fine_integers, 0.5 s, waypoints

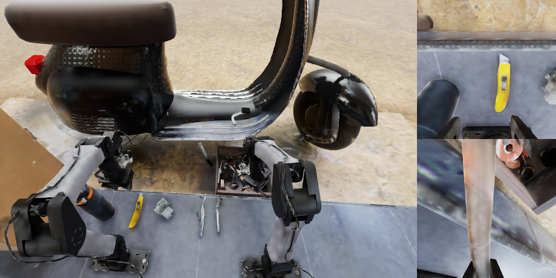R 284 -244 221, -21 -20 -96, 69 -72 -1, 14. L 227 300 289, -5 -1 -100, 0 -100 1, 52. Camera -87 -55 974, 65 4 -76, 6 -100 0
28407,-24409,22092,27933,11224,-4174,1380,22656,30033,28879,31330,57,-758,5184

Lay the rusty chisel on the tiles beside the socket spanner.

17595,-15375,22652,31216,1880,-435,0,22631,30017,28884,31325,52,-761,5192
